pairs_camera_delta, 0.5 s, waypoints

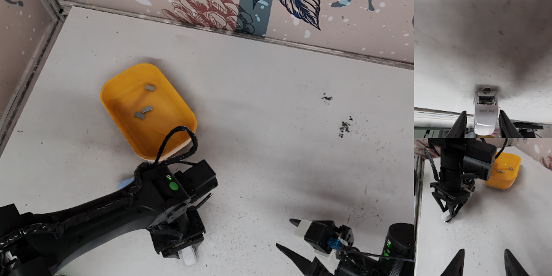R 146 172 564, -72 -27 64, 55 -78 30, 48. L -46 237 691, 18 72 67, 92 -37 15, 39. Camera 760, 0 -36 -93

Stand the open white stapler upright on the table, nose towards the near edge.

R: position x=+0 y=+0 z=+0 | L: position x=+0 y=+0 z=+0 rotation rx=+0.1 ry=+0.1 rz=+0.0 grip=-8
